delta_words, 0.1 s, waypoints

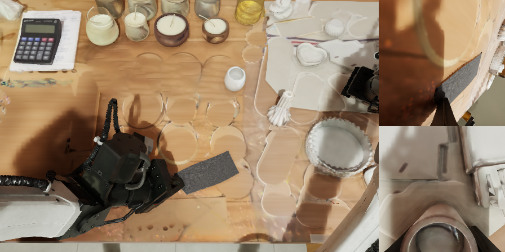R 415 609 401, 25 88 41, 86 -1 -52, 69. L -24 613 188, 68 68 27, 63 -73 26, 0. Camera 626, 0 88 47, 100 0 0

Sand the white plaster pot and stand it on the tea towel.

R left 24 up 61 near 20 ccw 1 open 1 L left 7 down 11 near 7 tipnear 2 tipleft 2 open 1
